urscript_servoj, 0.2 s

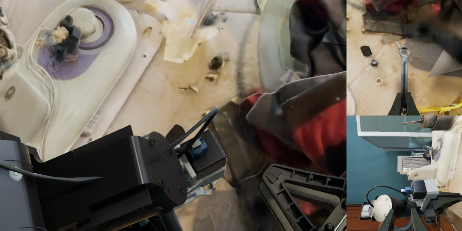R joints 22 83 22 59 -52 90, 263 -60 195, 27 96 -2, -1 -1 -100, 24. L joints -52 92 51 -23 -6 -12, 235 39 53, 36 -28 -89, -63 -78 -1, 9. Camera 62 -56 808, 34 14 -93, 39 -92 0
servoj([0.3831, 1.4512, 0.3915, 1.0367, -0.9098, 1.5651]) # right
rq_move(188) # right
servoj([-0.9084, 1.5993, 0.8818, -0.3959, -0.1121, -0.2054]) # left
rq_move(230) # left

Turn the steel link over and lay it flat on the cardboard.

servoj([-0.8859, 1.5232, 0.8676, -0.3902, -0.0451, -0.2712]) # left
rq_move(243) # left
